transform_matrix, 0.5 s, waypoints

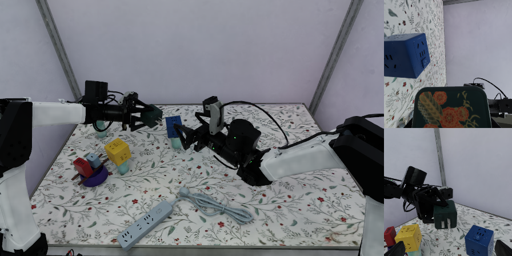R 346 31 239, 66 74 11, 75 -65 -13, 93. L 435 169 191, 15 -97 -21, -2 -21 98, 58. Camera -162 1 650, 76 3 -65, 2 -100 -2
right matrix: 0.026 0.752 0.659 0.346 -0.174 -0.646 0.744 0.031 0.984 -0.134 0.114 0.239; gripper: 0.093
left matrix: 0.988 -0.016 0.153 0.435 0.146 -0.213 -0.966 0.169 0.048 0.977 -0.208 0.191; gripper: 0.058

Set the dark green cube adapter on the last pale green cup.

right matrix: 0.050 0.738 0.672 0.342 -0.141 -0.661 0.737 0.025 0.989 -0.132 0.071 0.225; gripper: 0.094
left matrix: 0.873 -0.262 0.412 0.489 0.246 -0.494 -0.834 0.233 0.422 0.829 -0.366 0.200; gripper: 0.041
